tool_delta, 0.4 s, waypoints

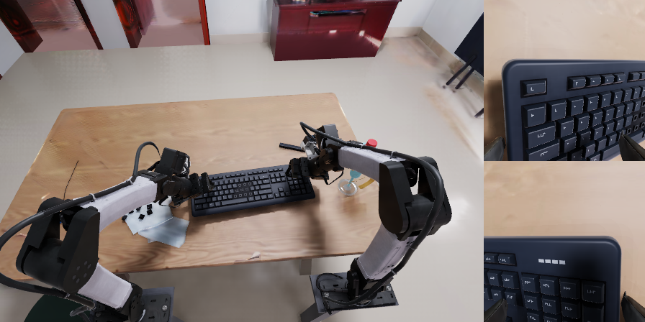R 195 737 514, -36 88 32, 93 33 16, 92. L -150 725 440, 38 83 40, 88 -46 13, 92. Camera 798, -1 79 62, 100 1 0

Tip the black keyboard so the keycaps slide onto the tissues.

R490502517511495499500 L489515525492493496500
